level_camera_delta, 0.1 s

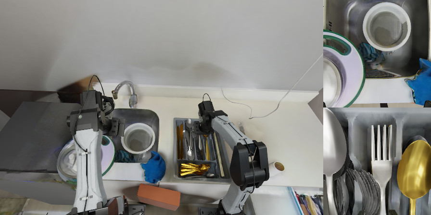R 243 790 464, 0 96 28, 100 0 -1, 24. L -193 584 350, 2 90 43, 100 -1 -3, 92. Camera 877, 2 78 63, 100 -3 0

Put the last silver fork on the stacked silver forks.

R516464514499500500499 L500500500500500500500
